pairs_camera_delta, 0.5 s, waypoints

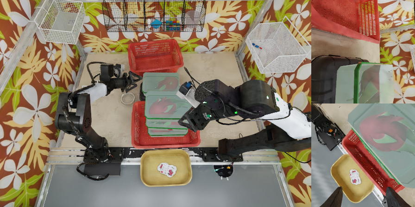R 109 51 590, -53 25 81, 64 -51 58, 58. L -101 -122 919, 82 -14 56, 46 -43 -78, 73. Camera 887, -1 -49 -87

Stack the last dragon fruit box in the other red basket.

R: position x=+24 y=-152 z=+54 rotation rx=-6.7 ry=-9.2 rz=+31.6 grip=+6 | L: position x=+0 y=+0 z=+0 rotation rx=+0.0 ry=-0.1 rz=-0.1 grip=-1
